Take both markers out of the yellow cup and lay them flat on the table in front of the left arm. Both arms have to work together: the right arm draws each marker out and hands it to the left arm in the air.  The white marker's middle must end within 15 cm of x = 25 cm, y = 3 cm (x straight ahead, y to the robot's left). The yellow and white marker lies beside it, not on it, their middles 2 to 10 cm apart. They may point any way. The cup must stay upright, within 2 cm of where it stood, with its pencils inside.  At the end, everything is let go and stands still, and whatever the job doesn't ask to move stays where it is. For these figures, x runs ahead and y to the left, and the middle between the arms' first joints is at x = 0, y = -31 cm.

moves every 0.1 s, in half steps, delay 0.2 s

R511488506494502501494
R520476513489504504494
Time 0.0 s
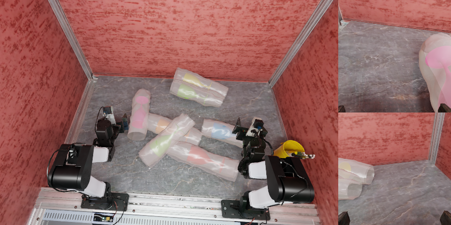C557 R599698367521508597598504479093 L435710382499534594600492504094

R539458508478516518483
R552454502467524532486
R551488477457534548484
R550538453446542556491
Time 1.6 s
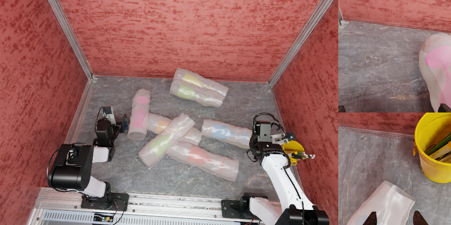C557 R615700338561568540525532408037 L435710382499534594600492504094

R537452417509566466495
R532454434509552466500
R527460453505534474500
R519466469502520478500
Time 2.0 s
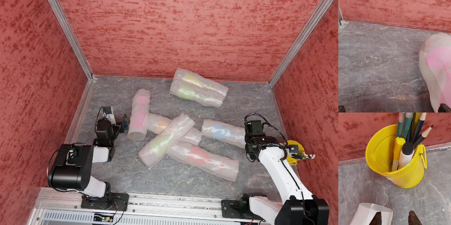C557 R618698327576562517494533406028 L435710382499534594600492504094

R514470478498510483500
R511474483496506486500
R510476487494504488500
R509476489494502488500
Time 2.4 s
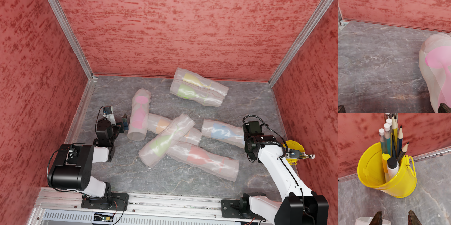C557 R620696324581558511486537408028 L435710382499534594600492504094

R507480491495502491500
R503488492495500493500
R502494494
hold
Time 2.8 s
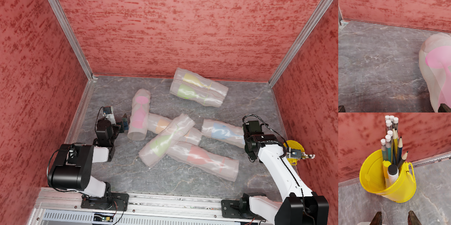C557 R621694323583555509486537408028 L435710382499534594600492504094

hold
hold
hold
R516504502500502500500
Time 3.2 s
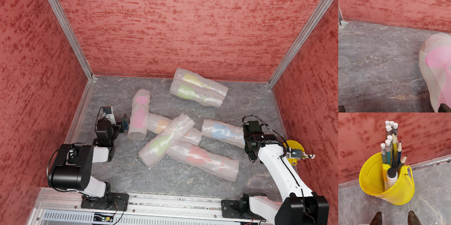C557 R621693322584553508487535407028 L435710382499534594600492504094

R532508505
R551512507498504499500
R555516508
R547518509497500500500
R536518513499498502500
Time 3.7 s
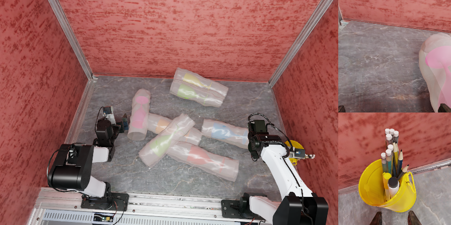C557 R626693322585552505484536408028 L435710382499534594600492504094

R529520515499498504500
R524526511496498505500
R515528510495498506500
R511530509497498508500
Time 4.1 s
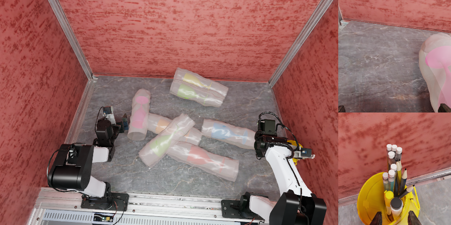C557 R632693323586551502482535408028 L435710382499534594600492504094

R509530507497500508500
R511532506497502508500
R509530505498500506500
R509526505499500507500
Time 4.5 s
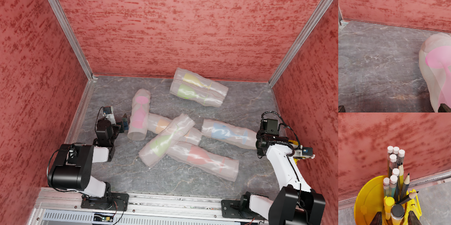C557 R635695323586551500480533408028 L435710382499534594600492504094

R509524505501500506500
R505526504499500507500
R502524504499498507500
R500522503499498507500
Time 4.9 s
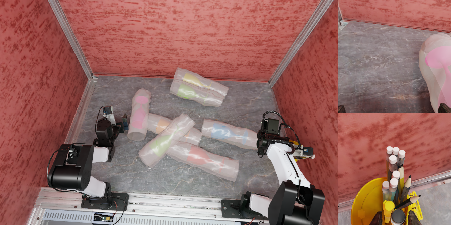C557 R636696323586551498479532408028 L435710382499534594600492504094

R499520502499498507500
R499520502499498507500
R499520502499498507500
R500518500499498507500
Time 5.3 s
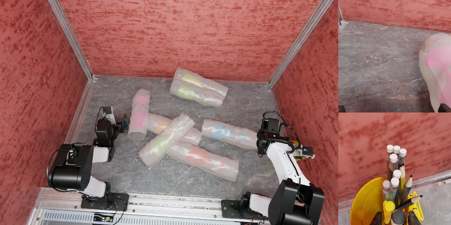C557 R636697324586551498479532408028 L435710382499534594600492504094

R500514500
R499508502
hold
hold
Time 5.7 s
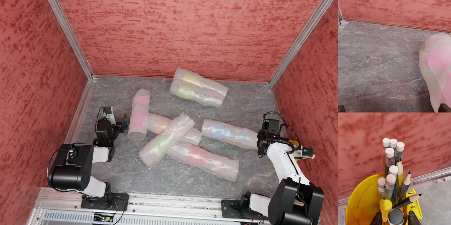C557 R636699324585553498478531408028 L435710382499534594600492504094

hold
hold
R501498498501500498473
R500498500501500498473
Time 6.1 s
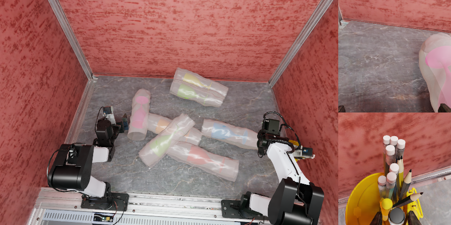C557 R636699324584554498478531408028 L435710382499534594600492504094

R498498499500500500483
R500498497500500500483
R500498497500500500483
hold
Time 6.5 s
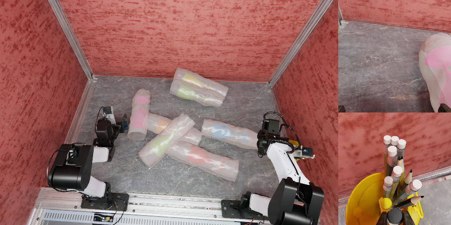C557 R636699324584554499478532408018 L435710382499534594600492504094

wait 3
R498484499 L501490498
R500468497 L501478496502504501500
R498444496 L503446490504508501495
R498420496 L505416484508514503495
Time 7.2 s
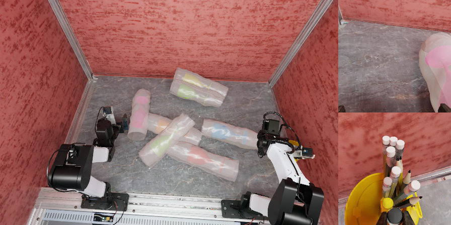C557 R636699323584554498478531408018 L435710382499534594600492504094

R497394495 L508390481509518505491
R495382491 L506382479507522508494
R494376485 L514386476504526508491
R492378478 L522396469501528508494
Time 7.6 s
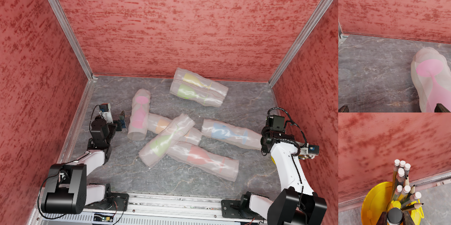C557 R636688323584554500478533408018 L436696380504527596600492498085

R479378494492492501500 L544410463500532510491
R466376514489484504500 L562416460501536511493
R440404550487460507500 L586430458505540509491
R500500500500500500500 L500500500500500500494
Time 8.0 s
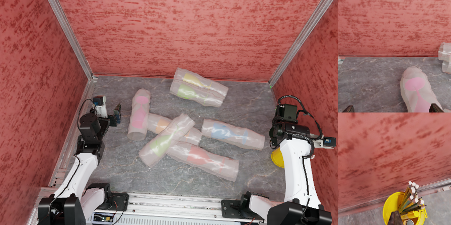C557 R635667323585553502480536409000 L438675376514520597599496486074

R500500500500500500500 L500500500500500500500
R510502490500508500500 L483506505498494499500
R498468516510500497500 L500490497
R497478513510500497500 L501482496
